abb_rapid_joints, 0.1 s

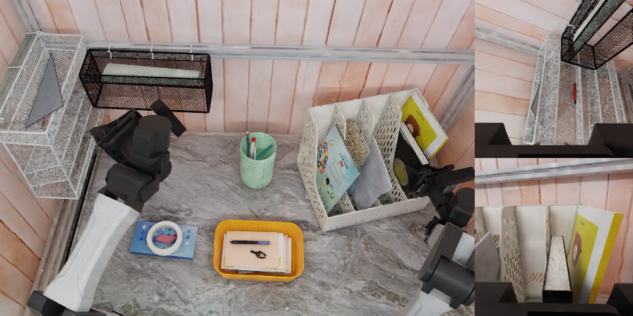R joints -31 107 50 59 -47 2, 468 -440 161, 96 28 3, 28 -96 -2, 35. L joints -23 80 96 -39 -61 51, 340 342 431, 75 64 -19, 7 -36 -93, 29. Camera -192 26 1134, 57 2 -82, 4 -100 0
T_ROB_R: MoveAbsJ [-31.0,107.1,49.9,59.3,-47.3,2.2], vmax, fine, tool0;
T_ROB_R: g_MoveTo 35.1;
T_ROB_L: MoveAbsJ [-22.9,80.2,96.3,-38.8,-61.3,51.3], vmax, fine, tool0;
T_ROB_L: g_MoveTo 28.7;

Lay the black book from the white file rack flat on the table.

T_ROB_R: MoveAbsJ [-30.8,107.2,50.4,59.1,-47.1,2.8], vmax, fine, tool0;
T_ROB_R: g_MoveTo 35.3;
T_ROB_L: g_MoveTo 29.2;
